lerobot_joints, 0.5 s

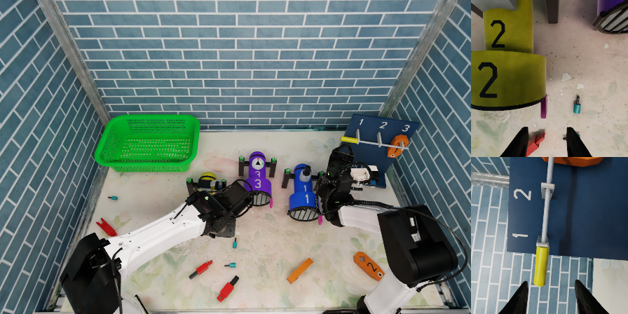R joints 13 99 44 54 43 84, 461 -313 204, 87 -50 -3, -9 -10 -99, 48. L joints -48 89 69 -56 -16 -42, 248 97 122, 36 3 -93, -7 -100 -6, 37. Camera -106 45 886, 63 0 -78, -1 -100 0
{"right_j1.pos": 13.2, "right_j2.pos": 98.8, "right_j3.pos": 43.8, "right_j4.pos": 53.6, "right_j5.pos": 43.2, "right_j6.pos": 83.5, "right_grip.pos": 51, "left_j1.pos": -47.7, "left_j2.pos": 89.5, "left_j3.pos": 69.0, "left_j4.pos": -56.5, "left_j5.pos": -16.3, "left_j6.pos": -41.9, "left_grip.pos": 39}

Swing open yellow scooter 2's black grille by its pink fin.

{"right_j1.pos": 14.8, "right_j2.pos": 100.4, "right_j3.pos": 47.3, "right_j4.pos": 53.1, "right_j5.pos": 47.6, "right_j6.pos": 89.0, "right_grip.pos": 49, "left_j1.pos": -45.8, "left_j2.pos": 86.6, "left_j3.pos": 62.0, "left_j4.pos": -50.8, "left_j5.pos": -13.6, "left_j6.pos": -40.1, "left_grip.pos": 38}
